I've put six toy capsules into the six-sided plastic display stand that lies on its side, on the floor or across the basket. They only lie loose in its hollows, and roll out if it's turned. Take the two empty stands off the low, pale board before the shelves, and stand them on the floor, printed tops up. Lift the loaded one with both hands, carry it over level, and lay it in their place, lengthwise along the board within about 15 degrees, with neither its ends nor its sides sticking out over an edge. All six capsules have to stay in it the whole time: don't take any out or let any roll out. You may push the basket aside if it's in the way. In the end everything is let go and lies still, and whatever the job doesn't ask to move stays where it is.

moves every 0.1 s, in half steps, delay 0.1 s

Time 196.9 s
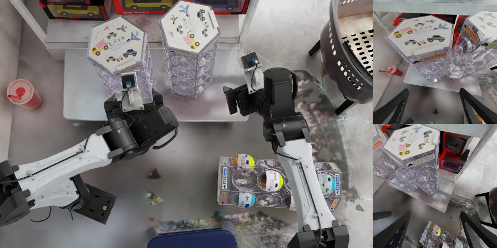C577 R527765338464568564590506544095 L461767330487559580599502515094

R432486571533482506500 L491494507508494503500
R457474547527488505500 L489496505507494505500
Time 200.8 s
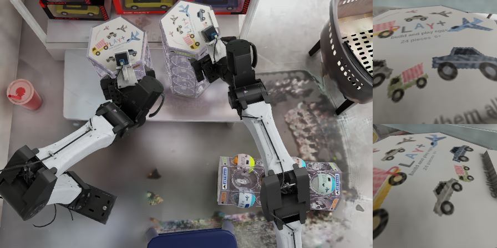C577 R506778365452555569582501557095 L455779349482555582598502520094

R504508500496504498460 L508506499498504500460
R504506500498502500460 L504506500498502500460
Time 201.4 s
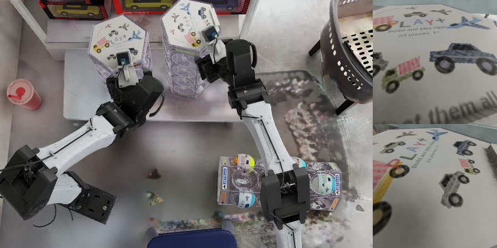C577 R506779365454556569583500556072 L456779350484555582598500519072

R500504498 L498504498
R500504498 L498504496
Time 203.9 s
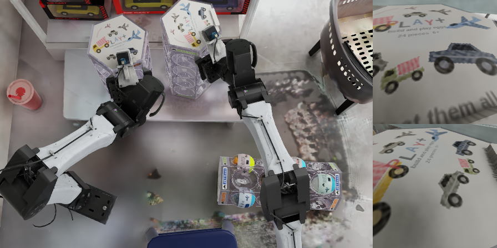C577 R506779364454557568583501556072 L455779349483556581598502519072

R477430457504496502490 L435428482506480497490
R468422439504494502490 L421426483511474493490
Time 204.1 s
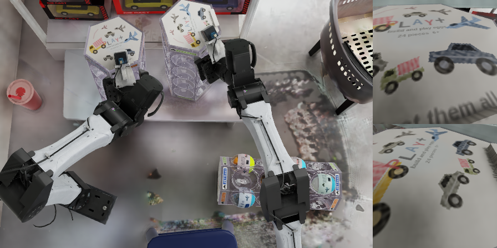C577 R506778363454558567583502556072 L452778347479559578598507521072

R468420439508494503490 L431426492517472490490
R466418440512492503490 L431426492523470487490
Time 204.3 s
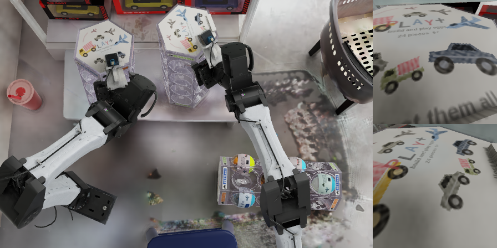C577 R503778358453561564582503557072 L445777344474561575596511525072

R469418441517494504490 L426428491525468487490
R471416443519494506490 L422430491527466487490
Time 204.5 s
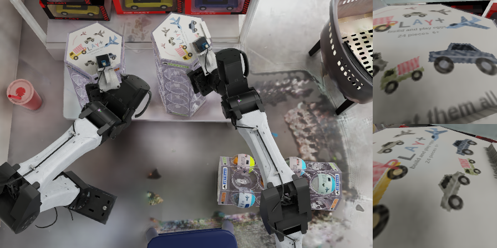C577 R500777352452563562581504558072 L440776342470562572595512530072

R467416442521494506490 L418436486529464488490
R463416442523494507490 L415444478527464491490
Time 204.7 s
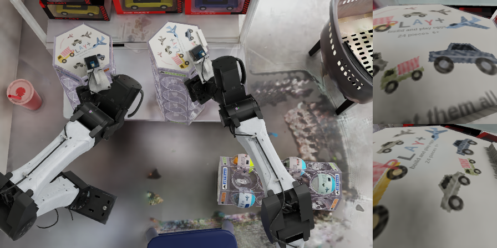C577 R498777346452564560580505560072 L434773340465562571592510537072

R465414448525494507490 L419448478527466493490
R465414448527492509490 L418444474527464493490
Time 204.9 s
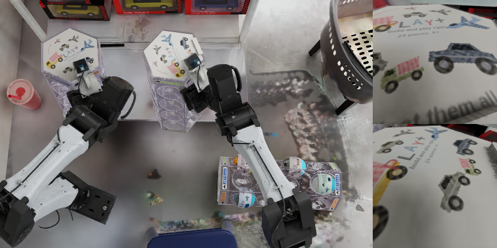C577 R496777340451565558579505561072 L428773337460562568590511543072

R465412448527492509490 L420442471527464493490
R468410453527494511490 L424444471528466495490
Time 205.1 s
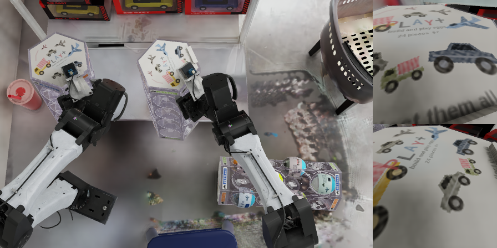C577 R493777334450565557577505563072 L422772334455561565586511549072

R466408452527494511490 L423448465528464495490
R464408450530494513490 L421450461528464497490
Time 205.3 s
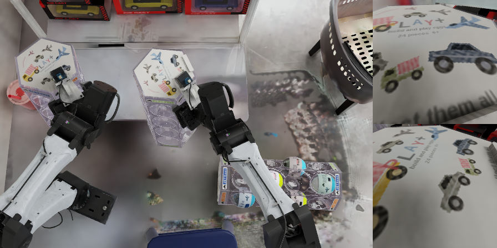C577 R491776328449566555576505565072 L416770330451561562583510555072

R466408454530494513490 L423452463526464499490
R462408450530492513490 L423454463526462499490
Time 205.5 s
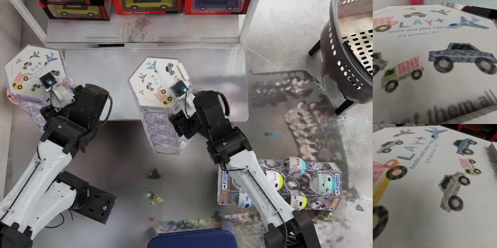C577 R488776322448566554575505566072 L410770326446561559578510562072

R460412449530494514490 L423456463526460501490
R465412458530494514490 L434460470526464501490
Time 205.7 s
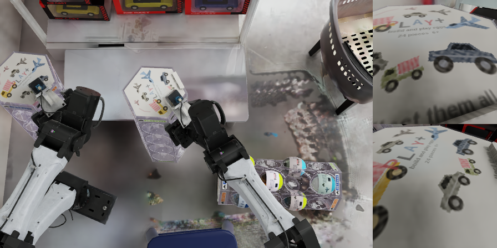C577 R485777316447567552573505568072 L405769323442560554573510568072

R463412458532496516490 L437464475527464503490
R459412463534496518490 L440468483527462503490
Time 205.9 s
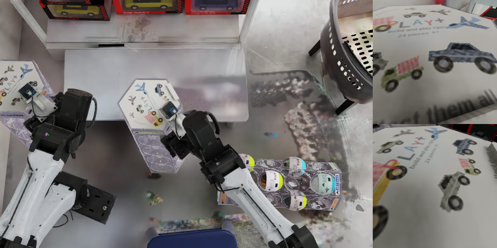C577 R483778310446568550571505570072 L400769319437560549567510574072

R464414470535498520490 L446468490527466503490
R458422467533498520490 L447474496527464505490
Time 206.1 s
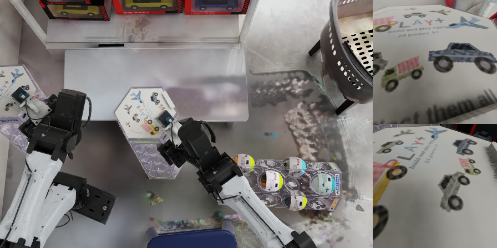C577 R481779304445568549570505572072 L396770316433560543561511579072

R456426467533500522490 L448478500529464505490
R459426475533500522490 L452478504529466507490
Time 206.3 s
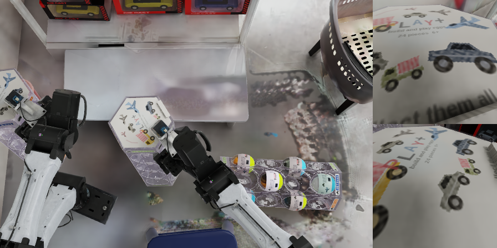C577 R478781299445568548569504573072 L392770314430560538555511583072

R459434475533500522490 L451482512531462508490
R457440479533502524490 L448488518531460510490
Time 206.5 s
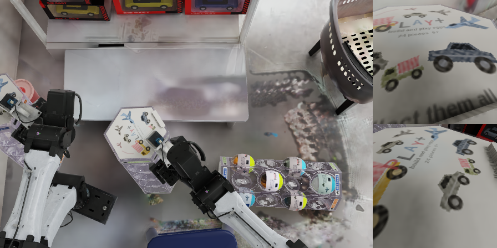C577 R475783293444568547567504574072 L389772313427561532548512587072

R467434494533504524490 L454482522533464510490
R468446500531504524490 L452496522533464510490
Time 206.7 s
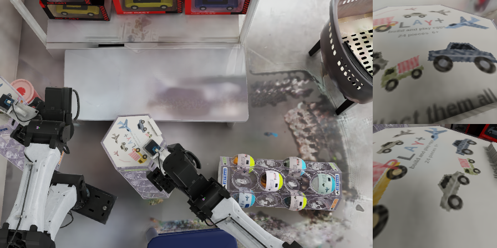C577 R474787289444568547566503575072 L386775312424561524540514591072

R469456508531504526490 L451506526536460512490
R472474516531504526490 L453526526536464514490
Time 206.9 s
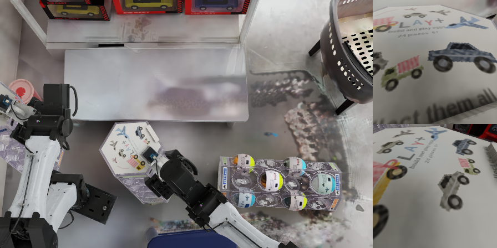C577 R473789286444568547566503575072 L383778312423561518533515593072

R472492521529502527490 L461538527534470516490
R473494529527502525490 L471532528538478516490
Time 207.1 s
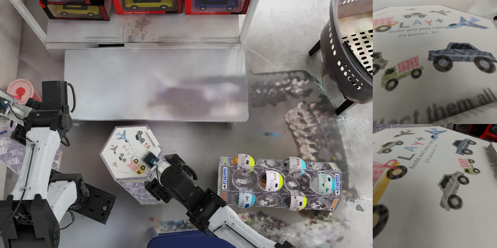C577 R472793284443567548566502575072 L381785312421560510526517595072

R476496533527504525490 L476528533540484515490
R474488533529502525490 L478532537540488515490
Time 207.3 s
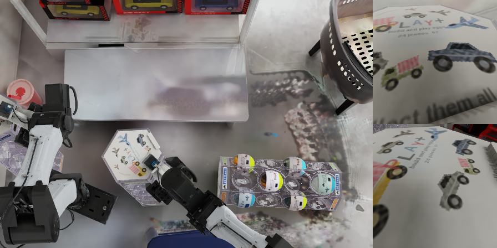C577 R473800283443567548566502575072 L380792311421560507522517596072

R472478536529502527490 L480528537538490516490
R472474536529502527490 L481524539536490516490
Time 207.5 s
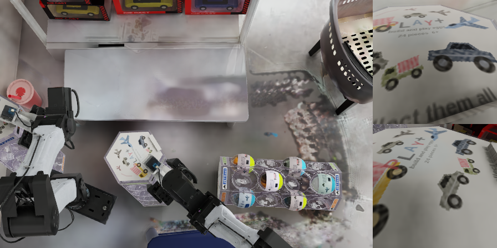C577 R473805283443567548567502575072 L380798310420560507521517596072

R472468534529502525490 L481514543538490516490
R476472531525502521490 L483508542538492518490
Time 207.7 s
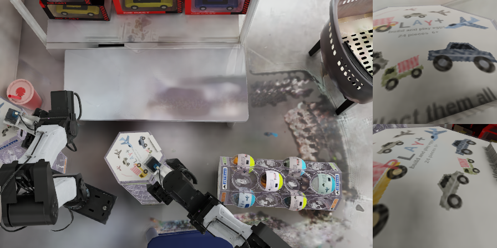C577 R472808284442564550566502575072 L379804310420560507521517596072

R481478526522502517490 L483500540538492516490
R487482522520502516490 L483492540536492516490
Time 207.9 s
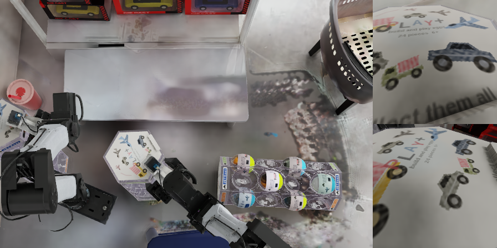C577 R471809285440561551567502575072 L379808310420559507520516597072

R490484517518502512490 L485488540534494514490
R494486515515502510490 L488492536531494510490
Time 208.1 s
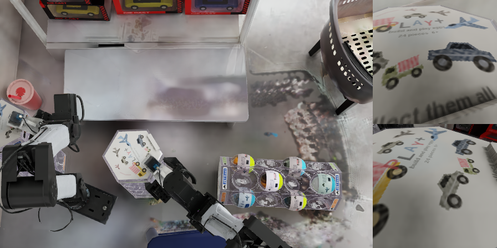C577 R470809286439559553567502575072 L378809311418556508519514597072

R495488513513502508490 L494496531529496507490
R497492510513502506490 L495500529527496503490
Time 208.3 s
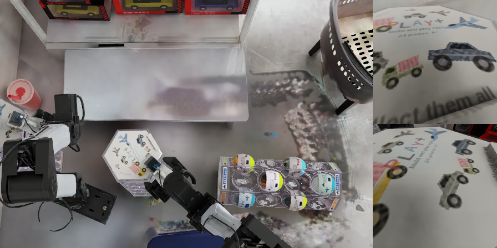C577 R470810287438558554567502574072 L378809311416554508518513598072

R497496508511500507490 L497504527524496501490
R499500508509500505490 L499508526522498499490
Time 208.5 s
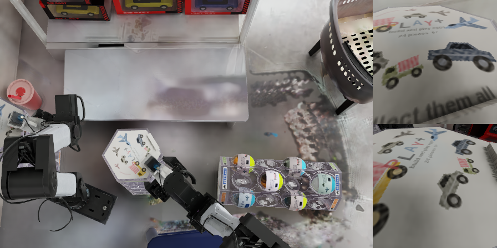C577 R469810287438556554567502574072 L377810312415552509517512598072

R501500506509500505490 L501506524522498497490
R505498505508502503490 L503504522520500496490
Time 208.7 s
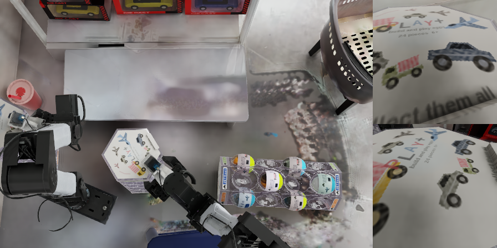C577 R469810287438555555567502574072 L377810312414551509516511598072

R504498503506502501490 L505502524519500494490
R504498503506500501523 L505502522517500492523
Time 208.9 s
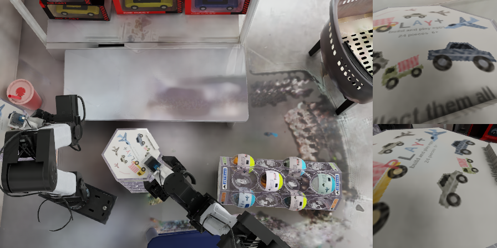C577 R469810288437555555567502574072 L376810312414550509516510598072

R504498503506500501523 L505502522517500492523
R504498503506500501520 L507502521517500492520
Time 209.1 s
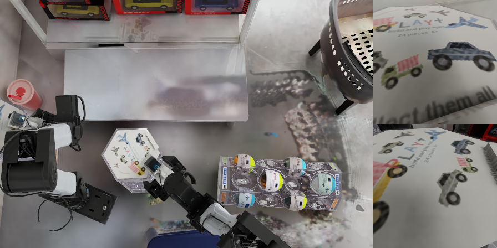C577 R469811287438555555567502574083 L377811312414551509516510598083

R501486508508500503500 L502496520518500498500
R494472513509500507500 L498490518514498500500
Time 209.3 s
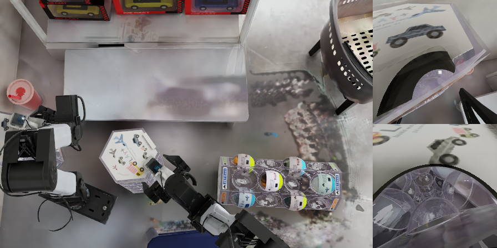C577 R470814286438557554567502574093 L377812313416553511517507598093

R493474511509500505500 L497490512510498503500
R495478509506500503500 L497490508506498503500
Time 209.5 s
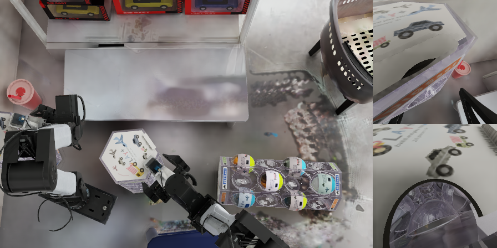C577 R470813287438556555567502574093 L378812314416553512517504598093

R497482508506500503500 L497492506
R499484506 L497492504
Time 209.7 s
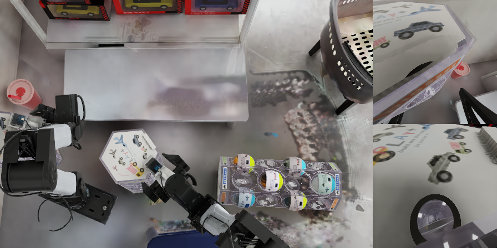C577 R469812287437555555567501574093 L378812314416553513517503599093

R499486506 L498492502
R498490502 L498492502
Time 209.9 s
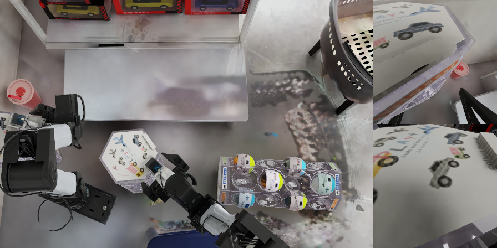C577 R469812287437554556567501575093 L378812315416553513517502599093

R500492502 L498494502
R500492502 L496494500
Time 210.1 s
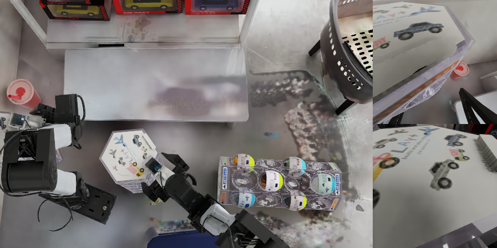C577 R469811287437554556567501575093 L377811315416553513516502599093

R500494502 L498496498
L498496498
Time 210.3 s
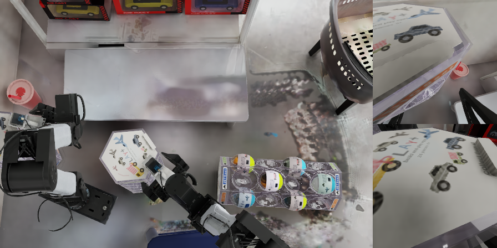C577 R469811287437553556567501575093 L377811315416552513516502599093

hold
hold
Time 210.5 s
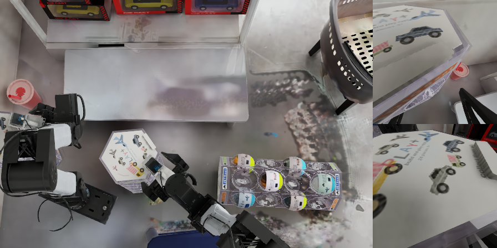C577 R469810288437553556567500574093 L377811315416552513516501599093

hold
hold
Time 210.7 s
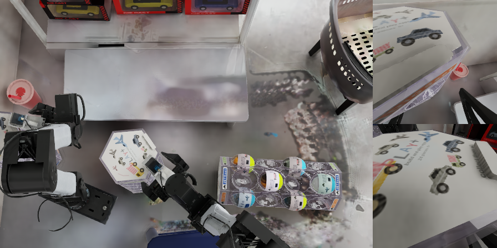C577 R469810288437553556567500574093 L377811315416552513516501599093

hold
R511490489 L510498499
R522478479 L520494500
R536466467 L528488497
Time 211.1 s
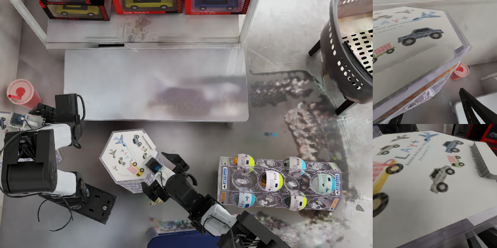C577 R470809287437553557567500574093 L378810315416552513516502599093

R542462463 L532486494500498498500
R547468458 L535484486
